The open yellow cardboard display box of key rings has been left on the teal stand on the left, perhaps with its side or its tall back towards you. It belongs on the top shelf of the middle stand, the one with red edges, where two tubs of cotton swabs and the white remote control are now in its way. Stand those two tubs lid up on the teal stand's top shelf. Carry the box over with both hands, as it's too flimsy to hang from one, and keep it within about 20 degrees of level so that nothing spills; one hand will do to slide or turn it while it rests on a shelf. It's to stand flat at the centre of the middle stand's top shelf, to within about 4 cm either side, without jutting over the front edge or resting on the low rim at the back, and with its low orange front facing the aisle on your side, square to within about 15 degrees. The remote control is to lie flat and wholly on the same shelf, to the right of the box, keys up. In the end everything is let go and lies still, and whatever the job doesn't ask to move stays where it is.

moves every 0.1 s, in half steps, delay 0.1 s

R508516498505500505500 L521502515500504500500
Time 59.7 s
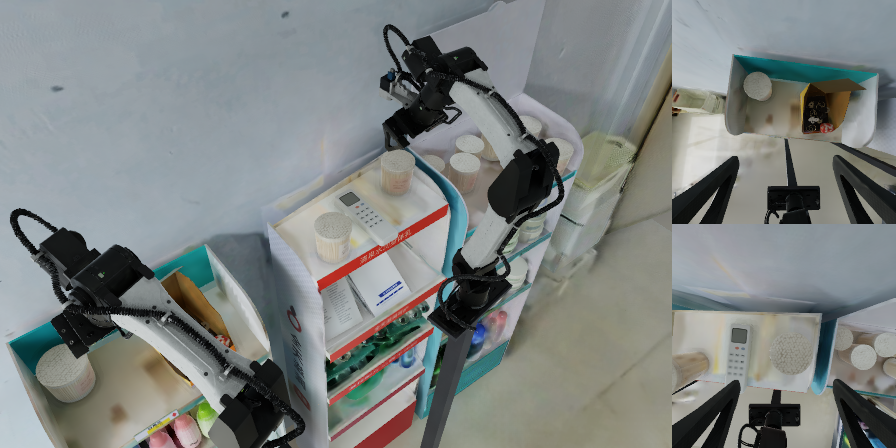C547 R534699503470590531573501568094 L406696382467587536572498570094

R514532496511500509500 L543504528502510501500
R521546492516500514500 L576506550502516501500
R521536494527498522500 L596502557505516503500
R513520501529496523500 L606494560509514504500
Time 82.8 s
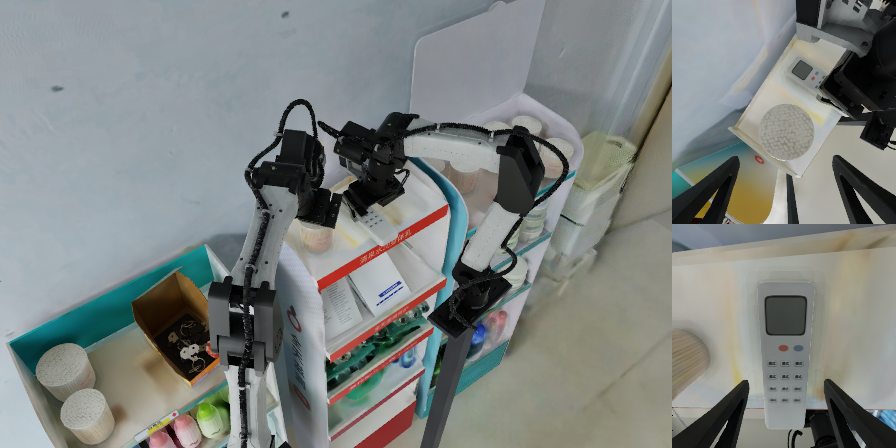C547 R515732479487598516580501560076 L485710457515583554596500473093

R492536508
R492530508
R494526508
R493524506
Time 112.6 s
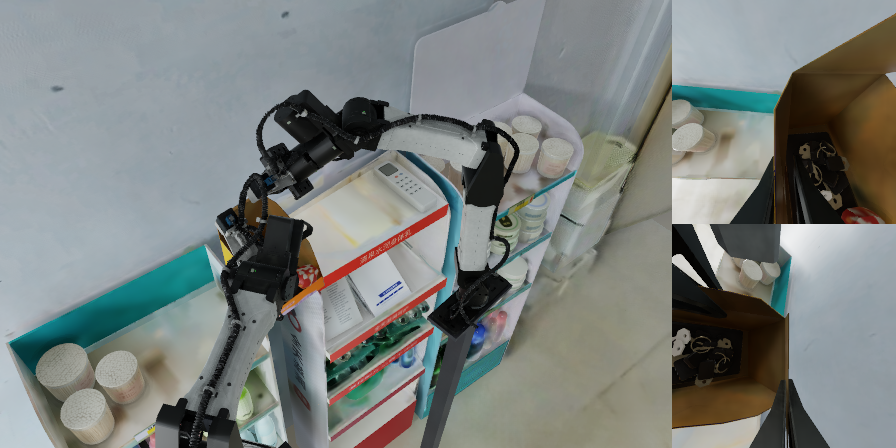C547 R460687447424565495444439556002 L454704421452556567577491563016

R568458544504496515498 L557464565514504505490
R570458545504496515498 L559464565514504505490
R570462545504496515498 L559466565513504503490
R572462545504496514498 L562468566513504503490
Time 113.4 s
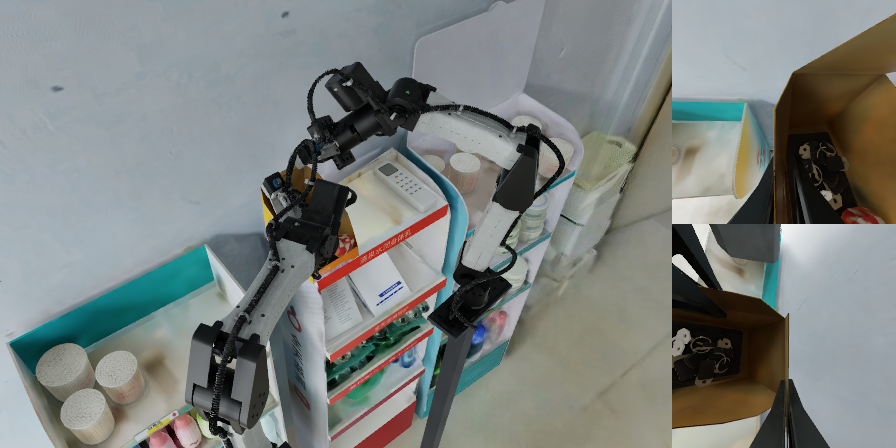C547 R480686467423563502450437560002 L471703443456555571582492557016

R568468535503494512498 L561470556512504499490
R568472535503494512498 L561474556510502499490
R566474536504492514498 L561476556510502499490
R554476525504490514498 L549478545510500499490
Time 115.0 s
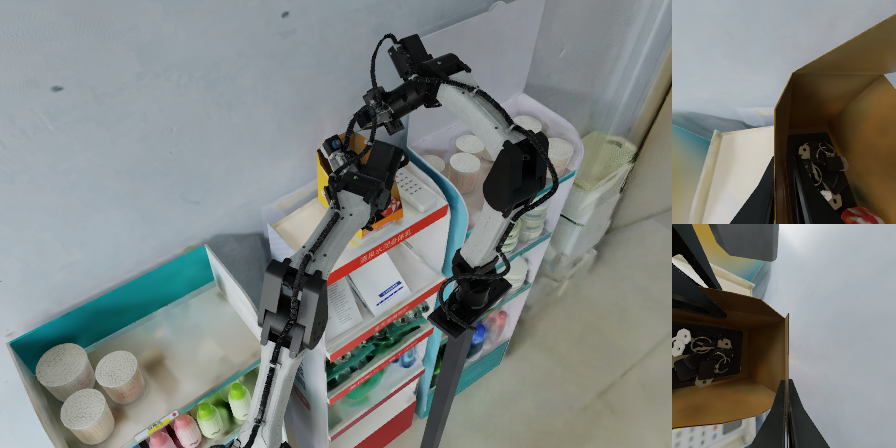C547 R506693500423563505452437561002 L496711476459554574584491554016

R496500485503484512498 L498502501508492500490
R495496483505484511498 L498500501510492499490
R495498483505484511498 L498502501510492499490
R495498483506486513498 L498502501510494499490
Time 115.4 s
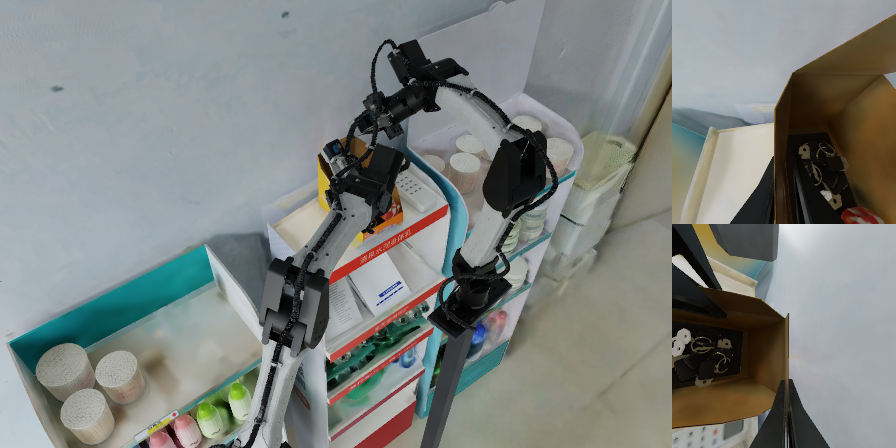C547 R506696501423563504452438561002 L496714477459555573583491554016

R495502483503486512498 L498504499508494500490
R497506482503488512498 L499508498508496500490
R494504485503488510498 L502506499506496498490
R494504487502488508498 L502506499506498498490
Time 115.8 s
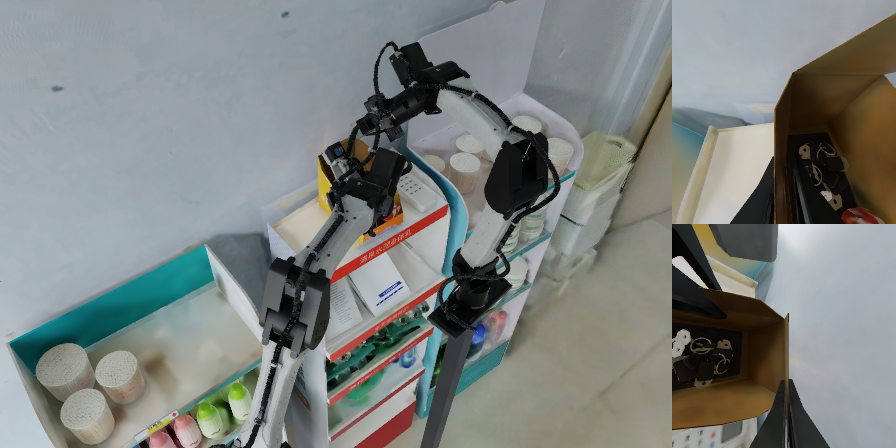C547 R506696500421561504452436560002 L496714476457553573583491555016

R492504488500488506498 L502504501505498496490
R492504488500488506498 L501504502505498496490
R492502488500488506498
R494504487500490506498
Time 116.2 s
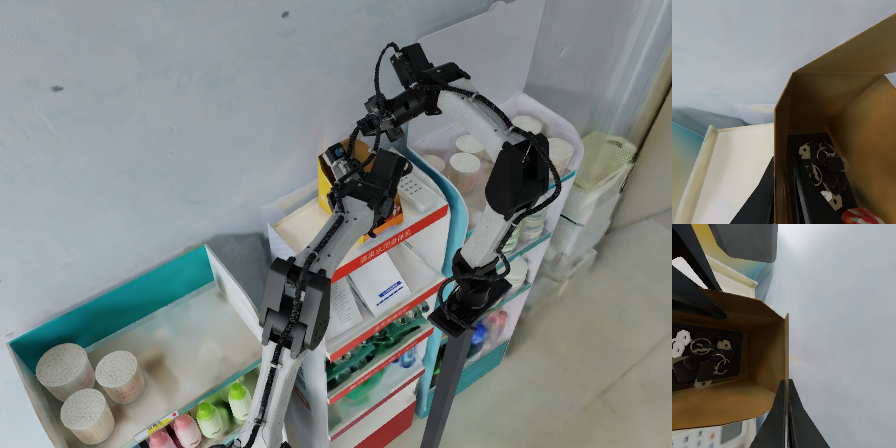C547 R506696500421561504453435560002 L496714476457552574583491555016

R494504487500490506498
R494504487500490506498
R494502487500490506498
R494502487500490506498
R495502489499490504498
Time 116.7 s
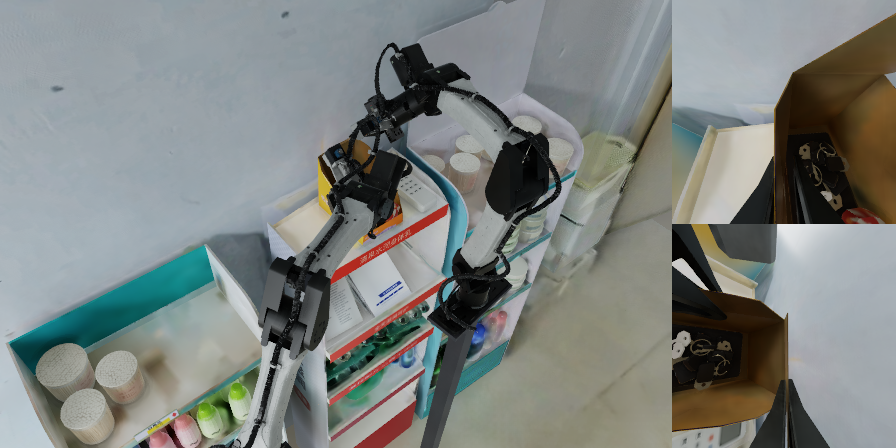C547 R506696500421561503453435559002 L496715476457552574583490555016

R495502489499490504498
R495502489499492504498
R497502488499492504498
R497502488499492504498
R498502494501496502540 L502498499500500500530
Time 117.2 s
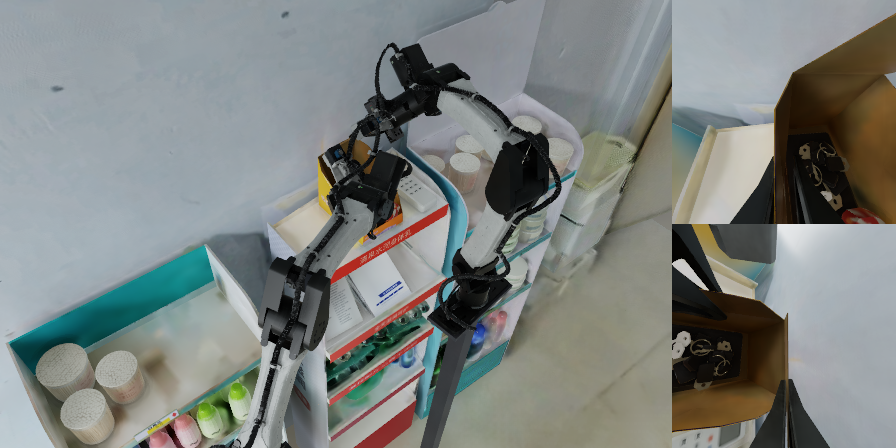C547 R506696500420560503453435559002 L496715476457551574583490555016

R500500500500500500540 L500498500500500500530
R501498498500500500528 L499500498498500501524
R503498495 L496504493495500504500
R521484494 L504496476493500504500
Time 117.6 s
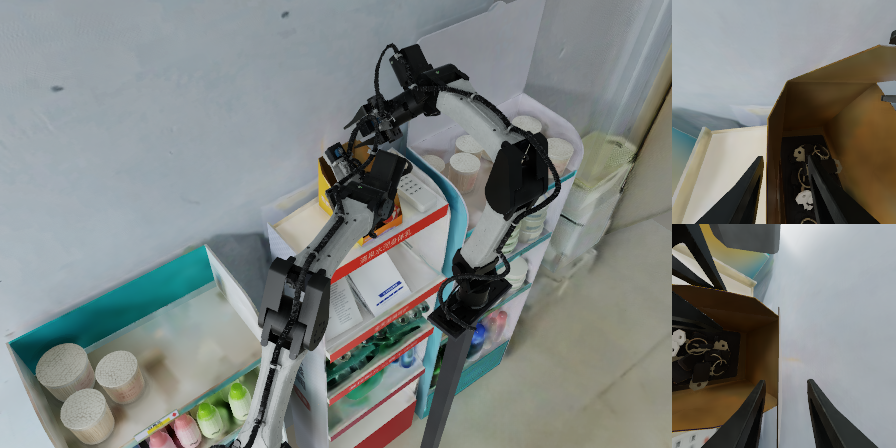C547 R505697501420560504453434558043 L497714478458550576583487555045

R541470491 L510486462493498504500
R539470490 L510486462493498504500
R543466484 L508478452491498506500
R541472476492492500500 L508470446493498506500
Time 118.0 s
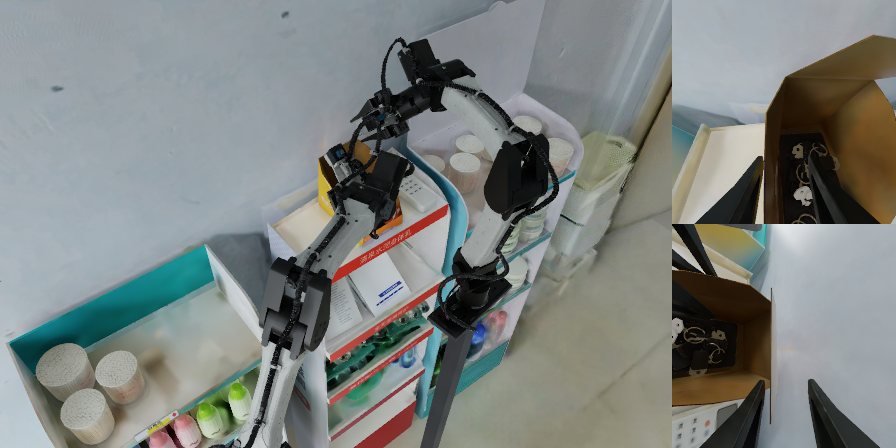C547 R509694504420560508454432557044 L499715477459551576583486555045

R544472480492494500500 L504462445494496508500
R539474477492492500500 L500456446496496507500
R525480468490492501500 L492462455496494507500
R521484469490490501500 L488464458496494507500
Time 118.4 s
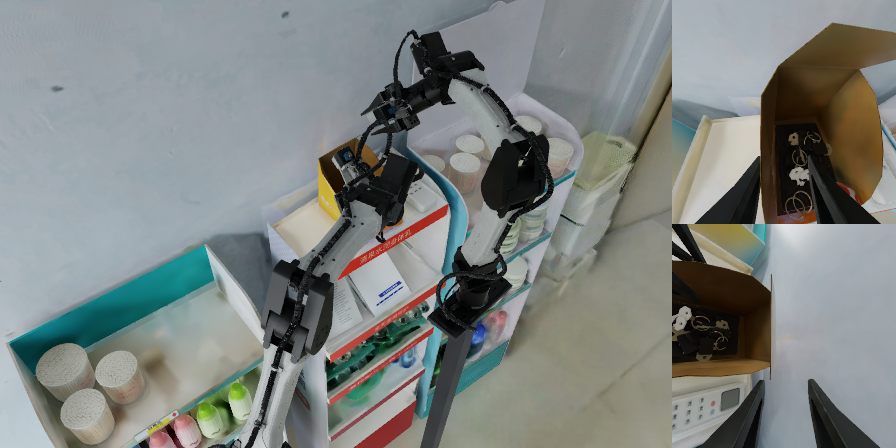C547 R515692506421561509454432557044 L502713473460552576584486553045

R519486472490492501500 L487464460498494509500
R520484476490494503500 L487460460498494509500
R521484478490494503500 L489458459498494509500
R518482476490494503500 L488462458498494509500
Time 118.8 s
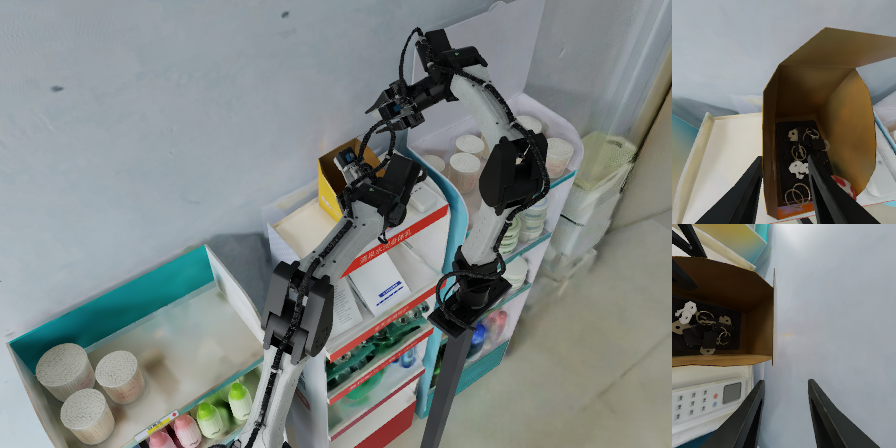C547 R517691507421561508453432557044 L503712471460552576583486553045

R519482478490494503500 L489462459496494509500
R514484474490494503500 L486462464498494509500
R511486470490494503500 L483464467498494509500
R506486467491494505500 L482462472498494509500
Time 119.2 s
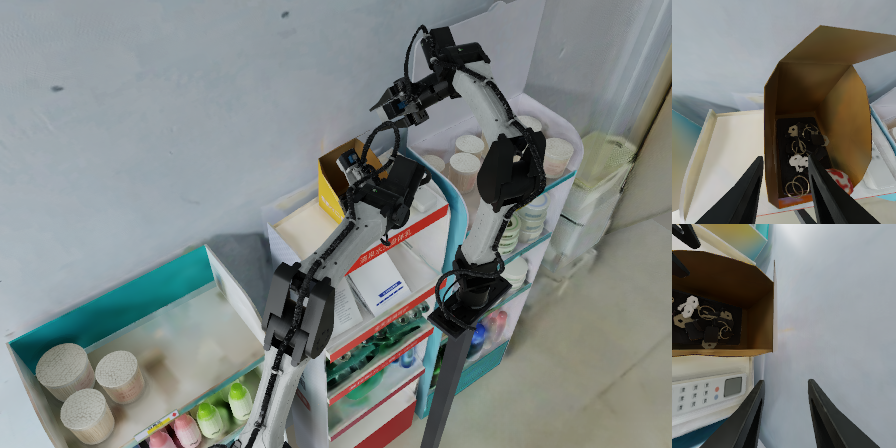C547 R520691508422562508453432557044 L504712469460553575583487553045

R504484468491494505500 L482464472498494509500
R504484470491494505500 L482462472500494508500
R504486470490494503500 L482464474500494508500
R504484470490496503500 L482464474500494508500
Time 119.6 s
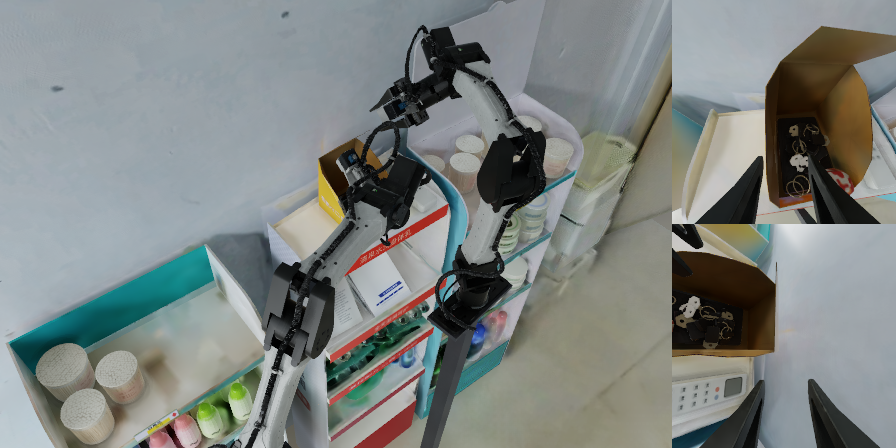C547 R520691508421561508453432556044 L504712469460553575583487554045

R505484472491496505500 L482464474500494506500
R505486472491496505500 L482464474500494506500
R504486470491496505500 L484464473500494508500
R504486470490496503500 L484464473498496509500
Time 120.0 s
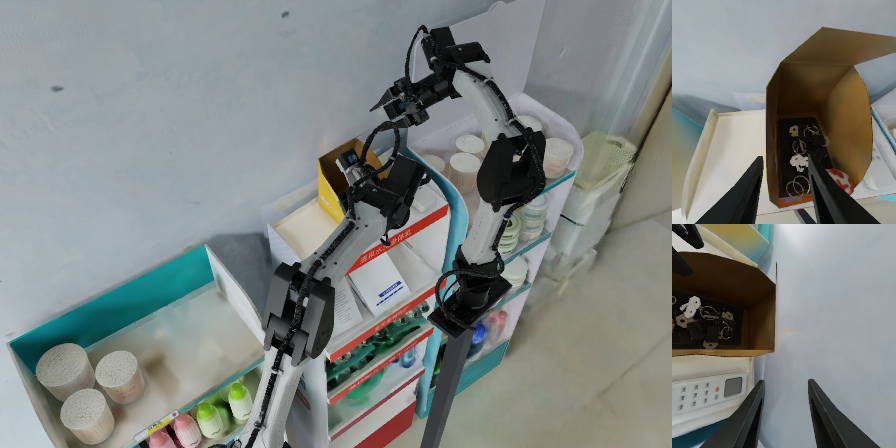C547 R520691508421561507452432556044 L504712469460553575583487554045

R504486470490496503500 L482464474498496509500
R504486470490496503500 L484464473498496509500
R504486470490496503500 L484464473498496509500
R504486470490496503500 L484464473498496509500
R503488474490496503500 L484464473500496508500
R504492478492498502500 L484464473500496508500
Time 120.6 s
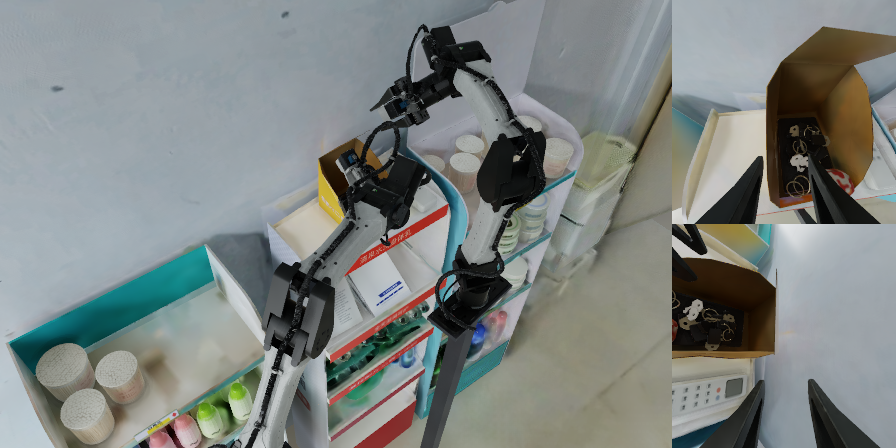C547 R520689507421561506452432556044 L504712469459553575583487554045

R504498484494498502500 L485468477500496506500
R503500489 L484476479498496507500
R503500489 L487482481496496507500
R503500489 L487482481496496507500
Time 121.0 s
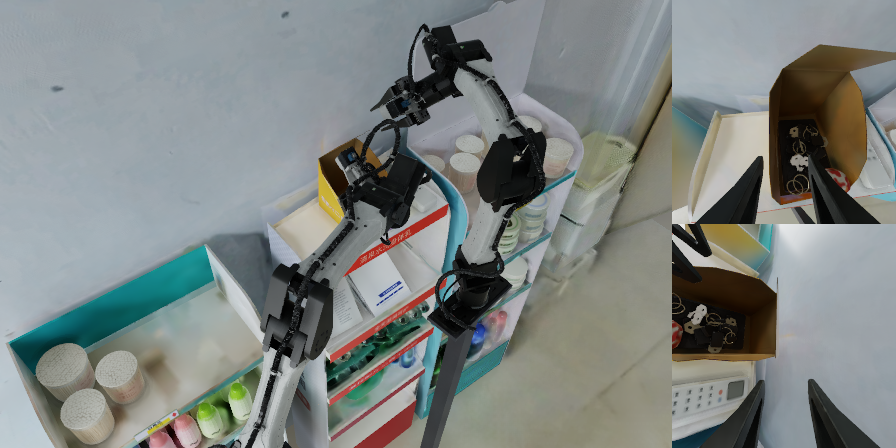C547 R520689506420560505452433557044 L504709468459552575583486554045

R504500491 L487482481496496507500
R504500491 L487488481496496507500
R504500491 L487490481496496507500
R504500491 L487490481496496507500
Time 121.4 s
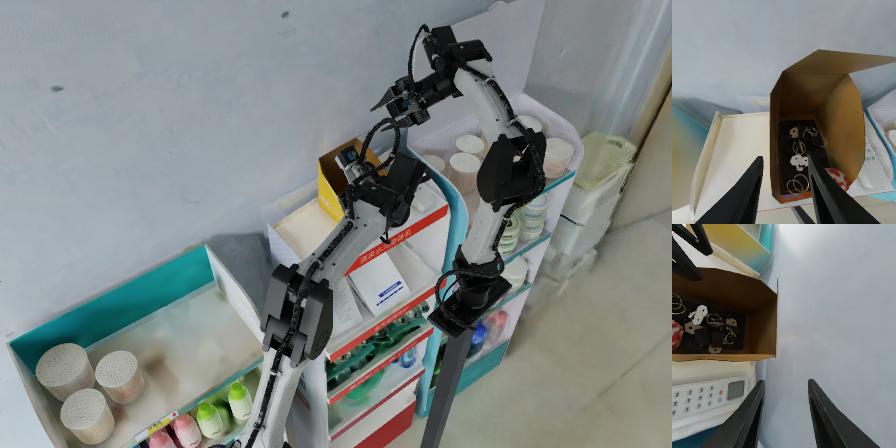C547 R520689505420560505452433557044 L504709468459552575583486554045

R504500491 L487490481496496507500
R502500491 L487490481496496507500
R502500493 L487490483496496507500
R501500496 L487490483496496507500
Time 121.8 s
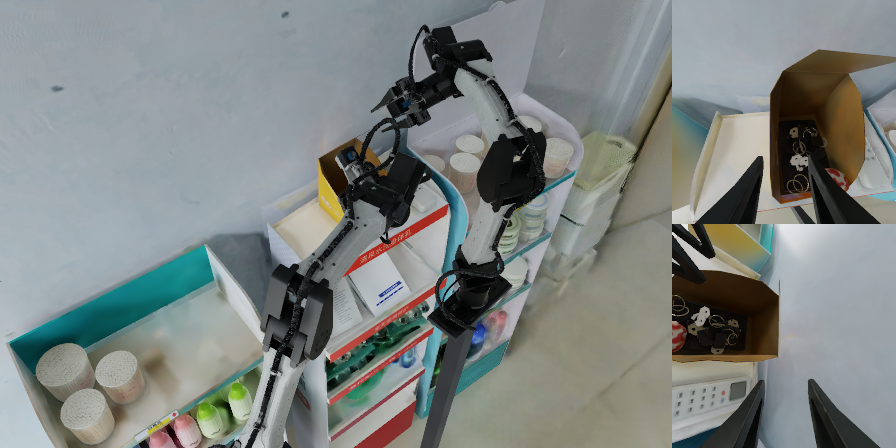C547 R520689505420560504452434558044 L504709468459552575583486554045

R501498496 L489490484496496507500
L489488484497498505500
L492488486497498505500
L492490486497498505500
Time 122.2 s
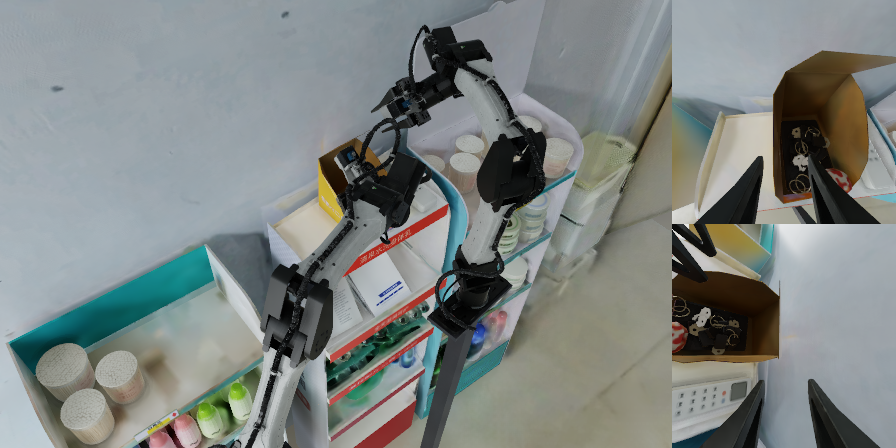C547 R520689505420560503452434558044 L503708467458552575583487555045

L492492486497498505500
L492492486497498505500
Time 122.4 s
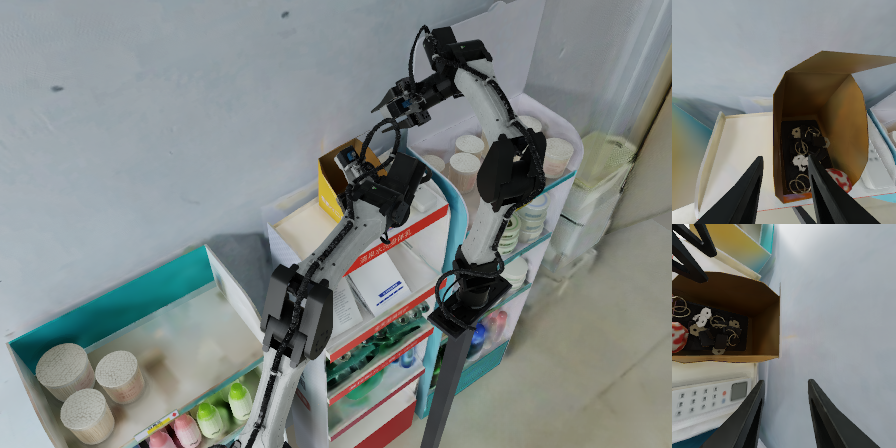C547 R520689505420561503452434558044 L503708467458552575583487555045

done
